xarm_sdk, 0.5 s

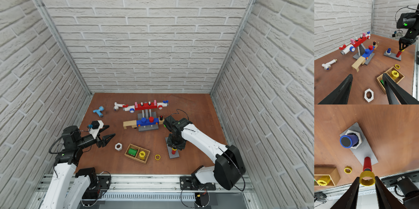R 173 -178 111, -2 2 -100, -33 -94 -1, 32. L 218 198 227, 63 -72 -28, -75 -66 -1, 64. Camera -140 -73 889, 64 1 -77, 1 -100 0
right.set_servo_cartesian([172.8, -178.1, 111.0, -179.4, 1.3, -19.5])
right.set_gripper_position(306)
left.set_servo_cartesian([217.6, 197.8, 227.0, -177.0, -73.9, -51.8])
left.set_gripper_position(612)

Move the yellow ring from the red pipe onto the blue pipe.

right.set_servo_cartesian([252.8, -162.6, 121.2, -179.1, -0.5, -34.6])
right.set_gripper_position(0)
left.set_servo_cartesian([217.7, 197.8, 227.2, -177.0, -73.9, -51.8])
left.set_gripper_position(614)
